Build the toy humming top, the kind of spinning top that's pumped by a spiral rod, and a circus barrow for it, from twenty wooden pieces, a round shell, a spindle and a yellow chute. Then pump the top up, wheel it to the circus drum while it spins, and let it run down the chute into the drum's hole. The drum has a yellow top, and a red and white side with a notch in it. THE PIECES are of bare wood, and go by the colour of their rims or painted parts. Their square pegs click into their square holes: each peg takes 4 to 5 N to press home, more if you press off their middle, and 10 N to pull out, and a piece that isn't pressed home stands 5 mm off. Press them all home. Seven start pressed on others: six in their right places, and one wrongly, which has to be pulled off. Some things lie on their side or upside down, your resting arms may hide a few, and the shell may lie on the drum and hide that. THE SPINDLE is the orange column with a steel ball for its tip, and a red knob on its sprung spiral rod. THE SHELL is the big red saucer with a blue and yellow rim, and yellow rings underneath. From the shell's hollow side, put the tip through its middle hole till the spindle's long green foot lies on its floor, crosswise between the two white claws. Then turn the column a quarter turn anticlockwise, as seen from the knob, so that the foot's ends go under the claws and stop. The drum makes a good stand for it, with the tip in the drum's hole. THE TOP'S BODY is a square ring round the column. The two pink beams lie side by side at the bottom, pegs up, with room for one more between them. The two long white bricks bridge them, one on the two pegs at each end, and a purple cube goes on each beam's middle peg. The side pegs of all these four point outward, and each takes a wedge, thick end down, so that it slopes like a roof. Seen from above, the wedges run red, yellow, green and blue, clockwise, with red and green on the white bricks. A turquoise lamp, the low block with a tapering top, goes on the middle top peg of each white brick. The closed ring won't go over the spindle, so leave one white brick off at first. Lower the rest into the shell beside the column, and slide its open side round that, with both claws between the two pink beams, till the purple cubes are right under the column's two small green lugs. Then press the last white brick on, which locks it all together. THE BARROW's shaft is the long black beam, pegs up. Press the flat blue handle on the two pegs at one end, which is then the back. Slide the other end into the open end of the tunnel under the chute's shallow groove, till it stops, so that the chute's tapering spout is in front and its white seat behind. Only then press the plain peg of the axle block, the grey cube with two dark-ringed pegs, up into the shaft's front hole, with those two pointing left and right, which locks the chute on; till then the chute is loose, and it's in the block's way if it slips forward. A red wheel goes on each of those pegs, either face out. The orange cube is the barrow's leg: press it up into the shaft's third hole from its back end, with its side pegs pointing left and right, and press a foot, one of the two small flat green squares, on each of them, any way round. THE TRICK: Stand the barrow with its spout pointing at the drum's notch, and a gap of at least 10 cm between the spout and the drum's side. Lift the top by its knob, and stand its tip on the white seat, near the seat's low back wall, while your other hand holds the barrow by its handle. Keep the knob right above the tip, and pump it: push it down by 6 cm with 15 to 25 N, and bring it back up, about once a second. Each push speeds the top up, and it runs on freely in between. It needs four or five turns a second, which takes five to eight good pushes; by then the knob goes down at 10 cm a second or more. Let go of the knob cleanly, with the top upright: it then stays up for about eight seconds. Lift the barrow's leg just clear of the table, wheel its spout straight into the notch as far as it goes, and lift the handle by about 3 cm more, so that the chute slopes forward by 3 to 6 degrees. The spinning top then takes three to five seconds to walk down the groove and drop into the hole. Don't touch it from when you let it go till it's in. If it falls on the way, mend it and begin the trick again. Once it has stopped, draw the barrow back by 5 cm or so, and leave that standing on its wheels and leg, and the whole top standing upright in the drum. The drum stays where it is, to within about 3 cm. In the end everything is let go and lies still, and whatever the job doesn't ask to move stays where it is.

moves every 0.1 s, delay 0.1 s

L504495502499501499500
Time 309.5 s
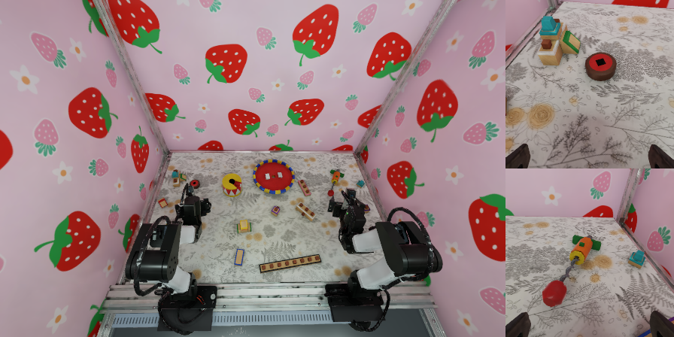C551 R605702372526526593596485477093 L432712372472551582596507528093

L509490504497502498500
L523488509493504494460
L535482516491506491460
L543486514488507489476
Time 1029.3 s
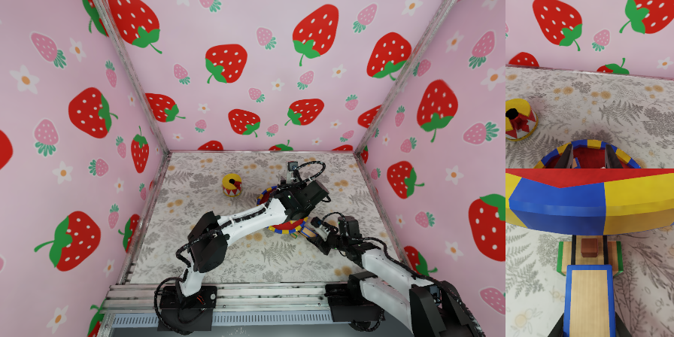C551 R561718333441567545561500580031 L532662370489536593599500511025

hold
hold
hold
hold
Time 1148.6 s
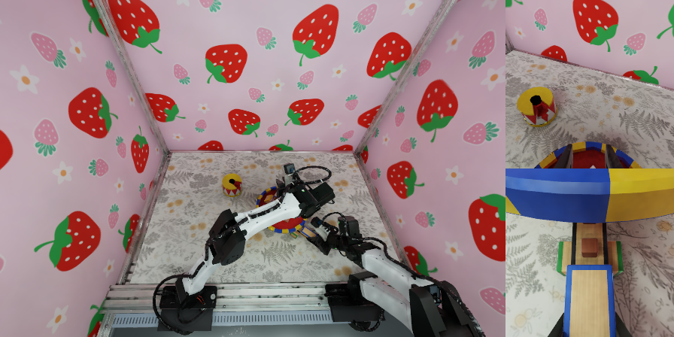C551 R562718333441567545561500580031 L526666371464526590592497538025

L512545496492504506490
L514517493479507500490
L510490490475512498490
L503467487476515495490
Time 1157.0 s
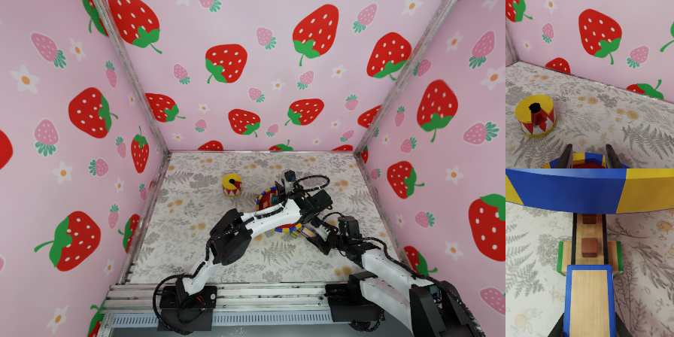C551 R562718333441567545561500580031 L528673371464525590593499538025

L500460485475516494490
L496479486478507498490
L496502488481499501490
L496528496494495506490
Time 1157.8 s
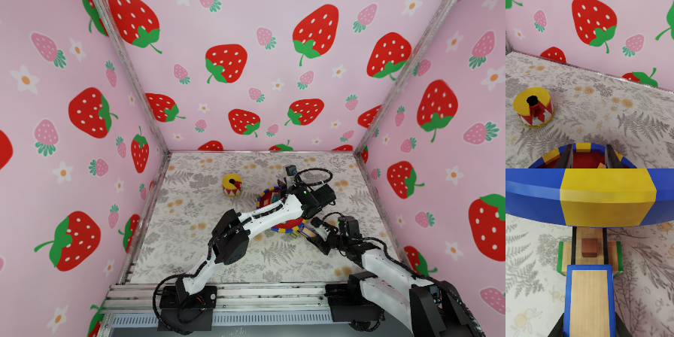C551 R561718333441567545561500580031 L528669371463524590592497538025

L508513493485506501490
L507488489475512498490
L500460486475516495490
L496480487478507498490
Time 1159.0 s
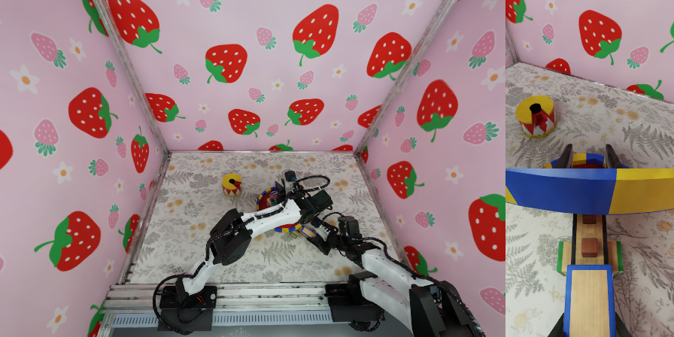C551 R561718333441567545561500580031 L528673371464525590593499538025

L500461486475515494490
L495480486478507498490
L495503489481499502490
L495529496493495507490
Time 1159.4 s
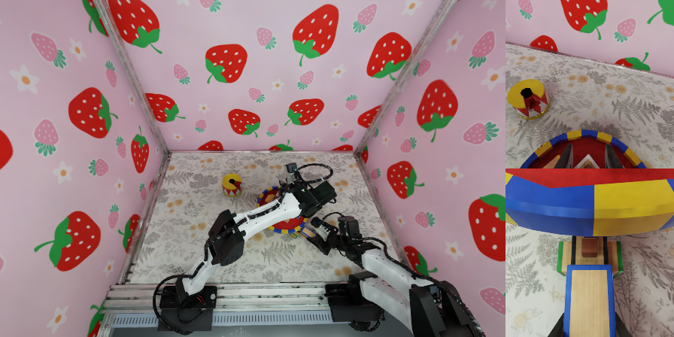C551 R561718333441567545561500580031 L532663369475544586595497530025

L494556500503494513490
L492565499511496515490
L497571499513498514490
L502542496499502507490
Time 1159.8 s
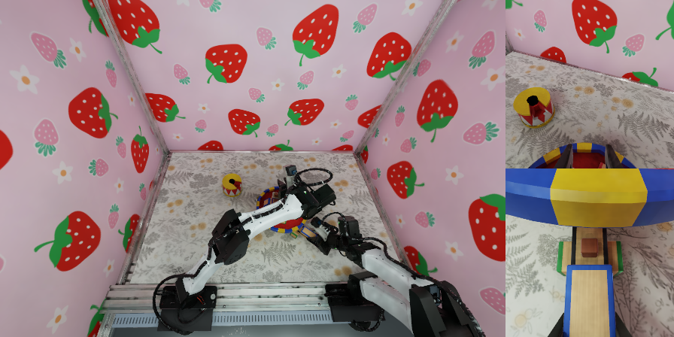C551 R562718333441567545561500580031 L528669371463524590592497539025

L508512493485506501490
L511488492475512497490
L508461492476516494490
L502467492482513497490
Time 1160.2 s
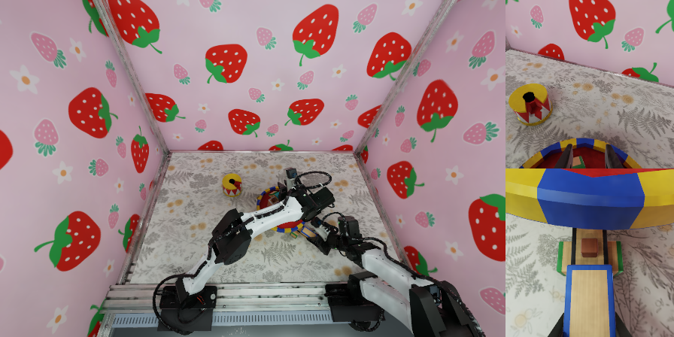C551 R562718333441567545561500580031 L531671371469534589594499534025

L497479491488509500490
L494489494492505502490
L494495496495503502490
L494493497496502501490
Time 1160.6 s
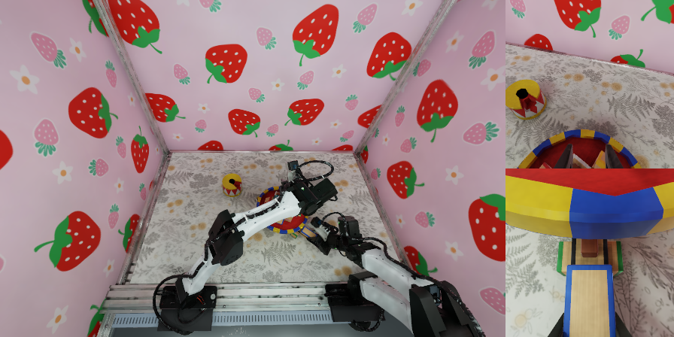C551 R561718333441567545561500580031 L533666369477544587597500526025

L494492498
L494491498
L495490498
L497491499
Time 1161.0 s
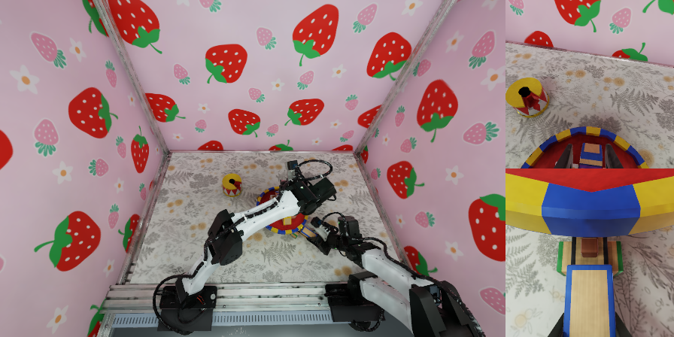C551 R561718333441567545561500580031 L531665369477547585597502524025

L499494499
hold
hold
L501502501
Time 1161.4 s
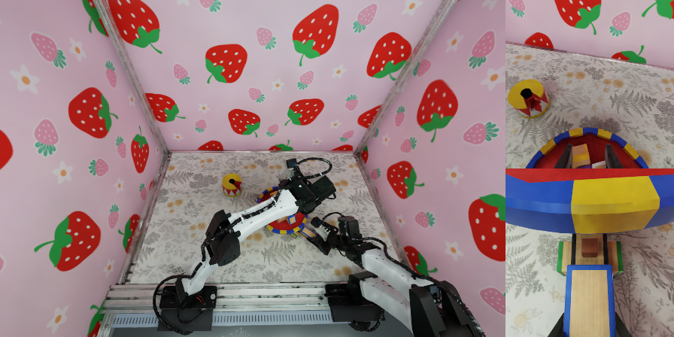C551 R562718333441567545561500580031 L531663369478547586597501524025

L501502501
L501502501
L501502501
L501502501
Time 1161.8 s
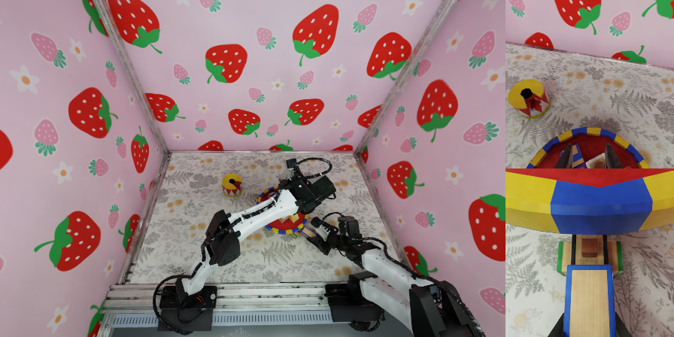C551 R562718333441567545561500580031 L531663369478547586597501524025

L501502501
L501502501
hold
hold
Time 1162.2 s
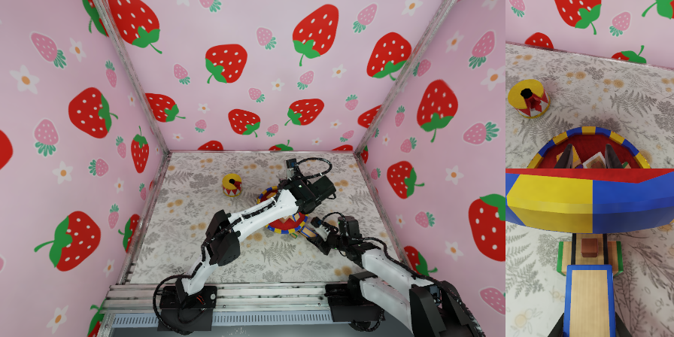C551 R562718333441567545561500580031 L531663369478547586597501524025

hold
hold
hold
L493509496497495502490
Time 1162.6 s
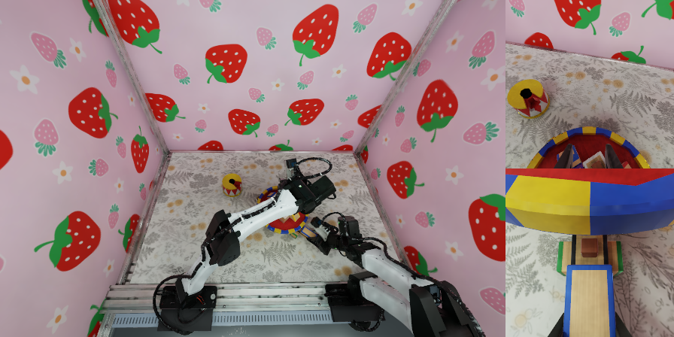C551 R562718333441567545561500580031 L531663369478547586597501524025

L485517491493490505490
L491528498501490508490
L497540505509492511490
L500546505516494514490
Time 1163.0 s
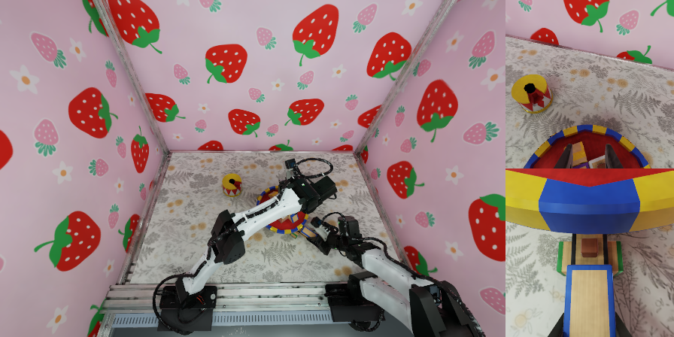C551 R562718333441567545561500580031 L529666369471544585595502532025

L506549502520496513490
L507535499506500505490
L509521496491504498490
L506494489480511494490
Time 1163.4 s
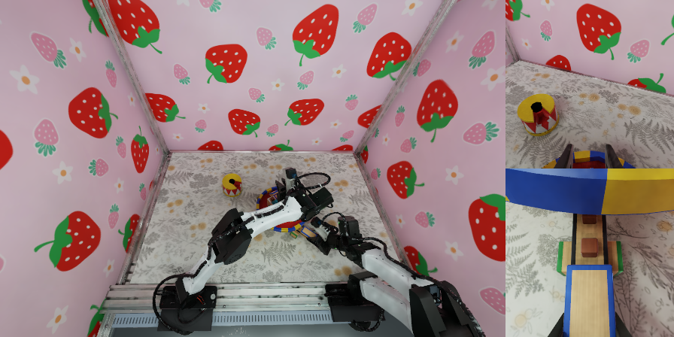C551 R562718333441567545561500580031 L528672372464528589593501537025

L500465483479515493490
L499481483480508497490
L499499487482499500490
L500529495494495506490
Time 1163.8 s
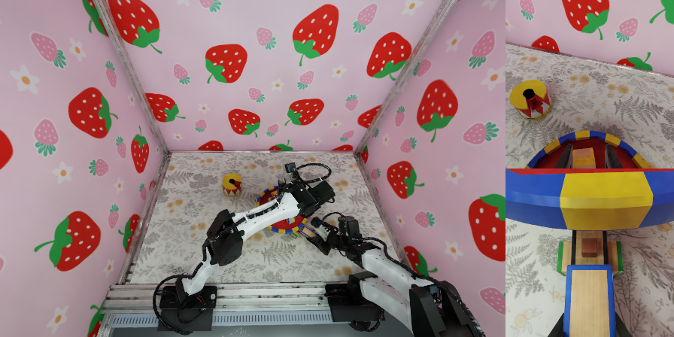C551 R562718333441567545561500580031 L530665369474542587595498530025

L499559499503495513490
L494572498510496517490
L499578498512498516490
L506573497504501513490
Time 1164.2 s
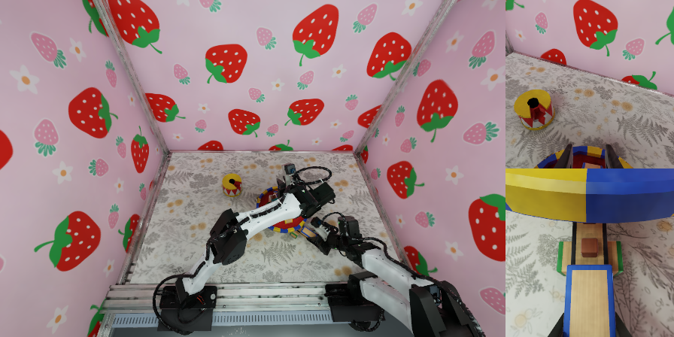C551 R562718333441567545561500580031 L527667371463523590592495539025

L511544493489505506490
L513515491477508499490
L507488489473512496490
L499461485475515494490
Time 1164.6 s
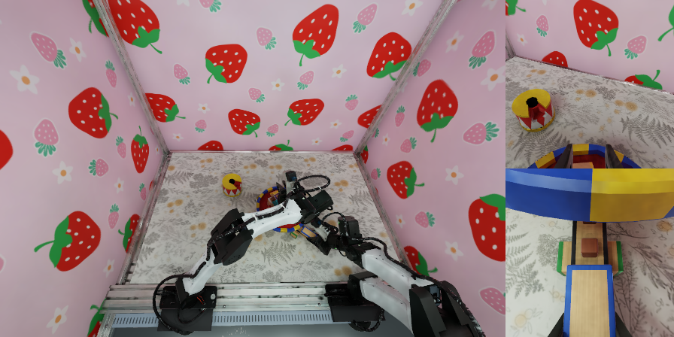C551 R562718333441567545561500580031 L530671371467531589594499535025

L496485485477507499490
L496510489479499503490
L498536497493495508490
L497562499502495514490
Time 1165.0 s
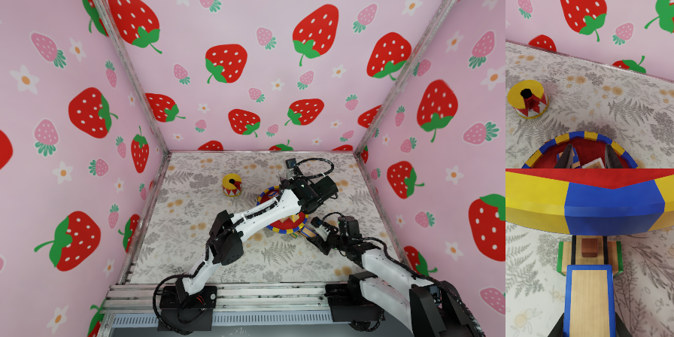C551 R562718333441567545561500580031 L532663370474544586595495532025

L494570498510496517490
L500577498512498516490
L505571497504501512490
L500500500500500500490
